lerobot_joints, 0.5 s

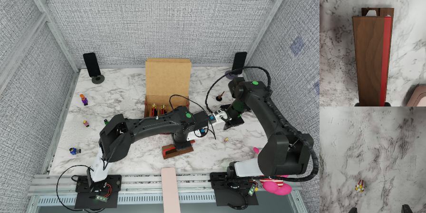R joints 2 80 69 -81 -10 -103, 217 -270 145, -5 16 -99, 97 25 -1, 39. L joints -68 118 100 -72 1 7, 146 -62 86, -2 0 -100, -97 -25 2, 18. Camera -144 30 856, 55 -1 -84, -2 -100 0
{"right_j1.pos": 1.6, "right_j2.pos": 80.4, "right_j3.pos": 68.7, "right_j4.pos": -80.6, "right_j5.pos": -9.8, "right_j6.pos": -103.4, "right_grip.pos": 40, "left_j1.pos": -68.0, "left_j2.pos": 118.4, "left_j3.pos": 100.1, "left_j4.pos": -72.2, "left_j5.pos": 0.9, "left_j6.pos": 7.4, "left_grip.pos": 19}

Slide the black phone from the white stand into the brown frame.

{"right_j1.pos": 1.6, "right_j2.pos": 80.4, "right_j3.pos": 68.7, "right_j4.pos": -80.6, "right_j5.pos": -9.8, "right_j6.pos": -103.4, "right_grip.pos": 41, "left_j1.pos": -68.2, "left_j2.pos": 118.8, "left_j3.pos": 99.4, "left_j4.pos": -72.3, "left_j5.pos": -0.2, "left_j6.pos": 7.1, "left_grip.pos": 0}
